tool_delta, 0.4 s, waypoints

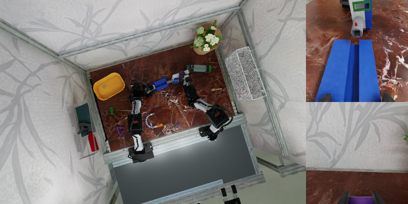R 214 1206 279, -33 3 94, 94 1 33, 28. L 12 1347 184, 85 38 38, 41 0 -91, 58. Camera 1378, 0 100 5, 100 0 0

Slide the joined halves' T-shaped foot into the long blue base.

R505503499498502499488 L500502503499500500501
